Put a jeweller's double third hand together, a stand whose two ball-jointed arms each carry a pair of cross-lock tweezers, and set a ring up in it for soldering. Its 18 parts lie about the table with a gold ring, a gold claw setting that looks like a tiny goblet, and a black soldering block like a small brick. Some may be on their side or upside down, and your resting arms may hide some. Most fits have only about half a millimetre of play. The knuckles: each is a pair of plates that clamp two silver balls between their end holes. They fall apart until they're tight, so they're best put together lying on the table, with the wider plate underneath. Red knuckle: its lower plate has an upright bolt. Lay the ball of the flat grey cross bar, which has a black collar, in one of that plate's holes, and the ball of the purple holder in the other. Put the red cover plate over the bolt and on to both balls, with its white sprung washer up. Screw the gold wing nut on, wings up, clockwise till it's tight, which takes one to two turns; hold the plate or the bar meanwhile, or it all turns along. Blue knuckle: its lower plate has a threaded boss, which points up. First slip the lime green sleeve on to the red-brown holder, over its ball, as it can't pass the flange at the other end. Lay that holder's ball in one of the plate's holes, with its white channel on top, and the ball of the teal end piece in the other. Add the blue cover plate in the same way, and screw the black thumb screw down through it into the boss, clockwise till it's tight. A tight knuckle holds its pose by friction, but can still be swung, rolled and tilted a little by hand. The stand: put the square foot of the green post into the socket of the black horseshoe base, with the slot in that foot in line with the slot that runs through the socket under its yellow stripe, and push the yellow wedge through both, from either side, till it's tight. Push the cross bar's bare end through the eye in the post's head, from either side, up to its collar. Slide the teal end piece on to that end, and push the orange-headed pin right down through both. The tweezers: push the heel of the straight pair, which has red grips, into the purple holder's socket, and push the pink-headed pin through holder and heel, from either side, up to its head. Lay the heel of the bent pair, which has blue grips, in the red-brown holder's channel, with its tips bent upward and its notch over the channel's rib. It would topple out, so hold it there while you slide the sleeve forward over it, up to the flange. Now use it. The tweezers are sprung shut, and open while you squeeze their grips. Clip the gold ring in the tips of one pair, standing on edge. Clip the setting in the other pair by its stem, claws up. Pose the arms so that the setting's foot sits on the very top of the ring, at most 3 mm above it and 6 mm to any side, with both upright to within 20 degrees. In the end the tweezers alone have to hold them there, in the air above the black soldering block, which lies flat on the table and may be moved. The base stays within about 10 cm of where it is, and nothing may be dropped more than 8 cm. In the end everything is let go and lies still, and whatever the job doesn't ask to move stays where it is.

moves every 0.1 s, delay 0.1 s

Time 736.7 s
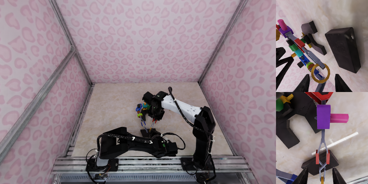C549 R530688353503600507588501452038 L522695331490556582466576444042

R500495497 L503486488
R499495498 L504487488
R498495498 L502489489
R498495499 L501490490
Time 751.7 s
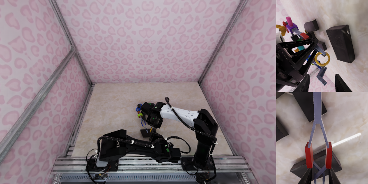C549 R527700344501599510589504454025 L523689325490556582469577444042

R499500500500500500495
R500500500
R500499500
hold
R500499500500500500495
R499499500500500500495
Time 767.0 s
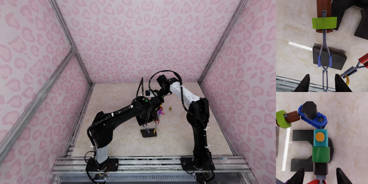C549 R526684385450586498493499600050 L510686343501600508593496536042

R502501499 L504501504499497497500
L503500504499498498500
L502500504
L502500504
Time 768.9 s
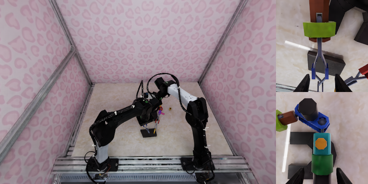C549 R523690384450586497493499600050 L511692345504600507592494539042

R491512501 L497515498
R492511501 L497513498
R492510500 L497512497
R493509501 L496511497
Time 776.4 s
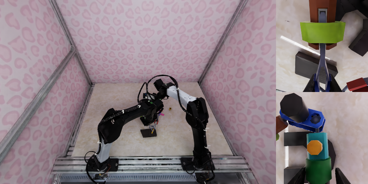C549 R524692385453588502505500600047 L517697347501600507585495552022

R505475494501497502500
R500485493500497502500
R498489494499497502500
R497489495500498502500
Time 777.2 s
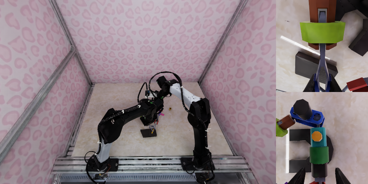C549 R526686385451587502504500600047 L517697347501600507585495552022

R499497500
hold
hold
hold
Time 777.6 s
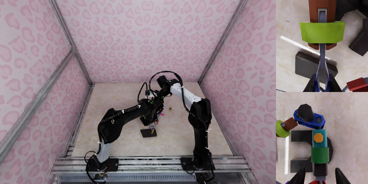C549 R526684385450587502503499600047 L517697347501600507585495552022

hold
R508485506501506502490
R517470512502512504490
R527464517504518507494
R534465520505522510500
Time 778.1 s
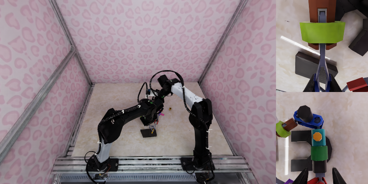C549 R528681386449586505507498600038 L517697347501600507585495552022

R537478519504524511500
R535493517503524511500
R533504517503523512500
R533506518504523513500
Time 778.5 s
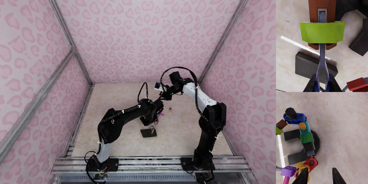C549 R541672389444580522530494595038 L517697347501600507585495552022

R534507517507523514500
R535507517509523514500
R534511513510523514500
R534514513511522515500
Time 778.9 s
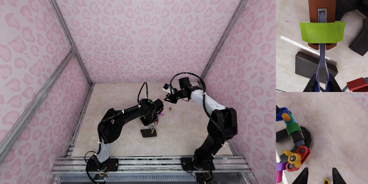C549 R554676390443573538551496586038 L517697347501600507585495552022

R523509513509517512500
R522511511510515511500
R522513508511514511500
R524519501509514511500
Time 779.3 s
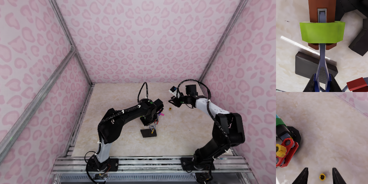C549 R563683390444565552566497575038 L517697347501600507585495552022

R523522499509514510500
R519522499510512509500
R516522497510511508500
R513513501509508506500
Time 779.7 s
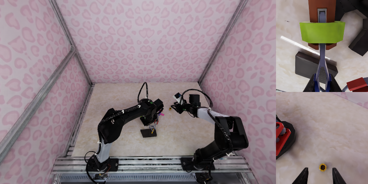C549 R570694385446559560574500567038 L517697347501600507585495552022

R509509503509506505500
R506508503508505504500
R505515499505504503500
R506518498503504502500
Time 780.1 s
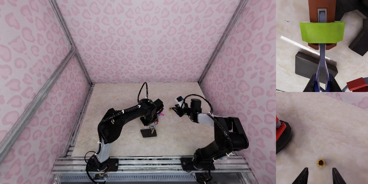C549 R572697383447553566577499563038 L517697347501600507585495552022

R506517499502504502500
R505516498501504502500
R505515498501504502500
R505515498500503502500
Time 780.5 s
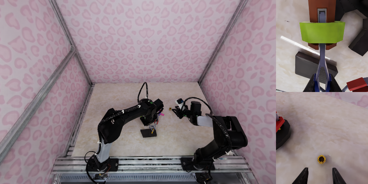C549 R572700382447551568578498562038 L517697347501600507585495552022

R505516497500503502500
R505516497500503502500
R504514497499503501500
R503511499499503501500
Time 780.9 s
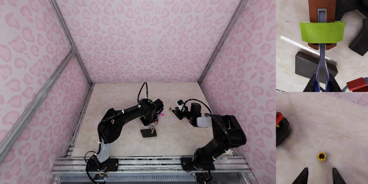C549 R573702381447550569579498562038 L517697347501600507585495552022

R503508500499503501500
R503509500499503501500
R503509499499503501500
R503510499498503501500
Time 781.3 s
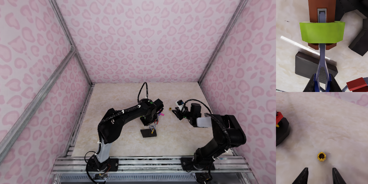C549 R573702381447549569579498562038 L517697347501600507585495552022

R503509499498503501500
R503505500
R503502501
R503501501
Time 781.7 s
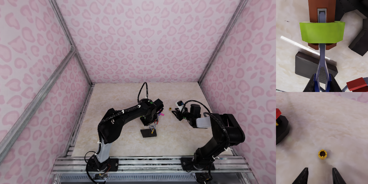C549 R573705381447549569580500561038 L517697347501600507585495552022

R503501501
R502502500
R501502499
hold
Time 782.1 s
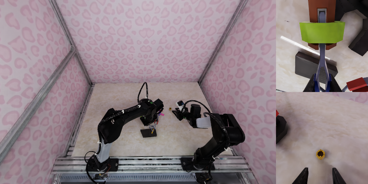C549 R574705381448549570580500559038 L517697347501600507585495552022

hold
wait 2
R494503506
R490506511
R488507514
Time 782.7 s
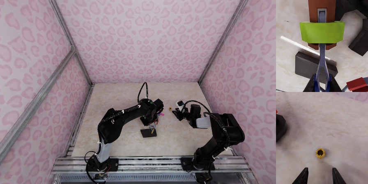C549 R574706381449550570581500559038 L517697347501600507585495552022

R488501518
R490495520505500500500
R492493519505500500500
R493494516504500500500
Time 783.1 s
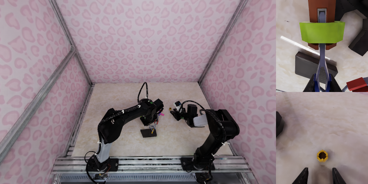C549 R571710383449552568581501559038 L517697347501600507585495552022

R492494515504500500500
R492495514504499501500
R493495513503499501500
R494495512503500501500
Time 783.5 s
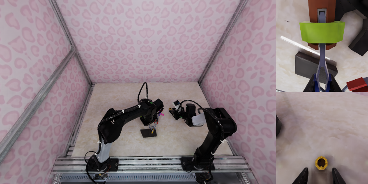C549 R570711386449552569581501559038 L517697347501600507585495552022

R494493511503500500500
R494492509503499500500
R496492508503499500500
R497493508503499501500
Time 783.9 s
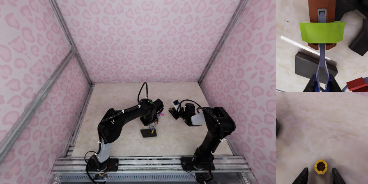C549 R569712387449552569581501559038 L517697347501600507585495552022

R497493507
R497493507
R497493506
R497495504
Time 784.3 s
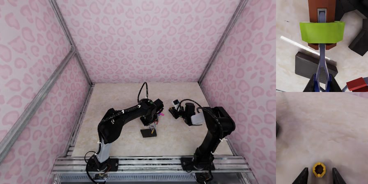C549 R569711388449551570581500559038 L517697347501600507585495552022

R497498501
R497500499
R498500499
hold
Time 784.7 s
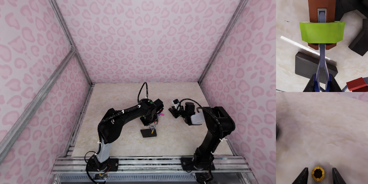C549 R569710389449550570581499559038 L517697347501600507585495552022

R499500499500500500463
R499500499500500500463
R499500499500500500484
R500501499500500500484
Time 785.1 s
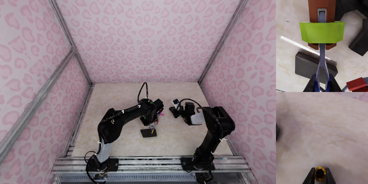C549 R568710389449549570580499559017 L517697347501600507585495552022

R501501499500500500484
hold
hold
hold
